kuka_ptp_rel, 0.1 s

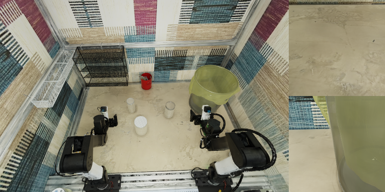R joints 1 87 12 67 -1 2, 370 -298 117, 99 3 -16, 2 -100 -3, 94. L joints 2 89 24 39 4 2, 389 309 71, 89 -3 -46, -4 -100 -1, 94. Camera -109 59 905, 62 0 -78, -3 -100 -2

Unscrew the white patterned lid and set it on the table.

R: PTP_REL {A1 0.91, A2 0.12, A3 -0.27, A4 0.39, A5 0.49, A6 0.06}
L: PTP_REL {A1 -0.46, A2 -0.64, A3 1.00, A4 -2.32, A5 -0.37, A6 -0.14}
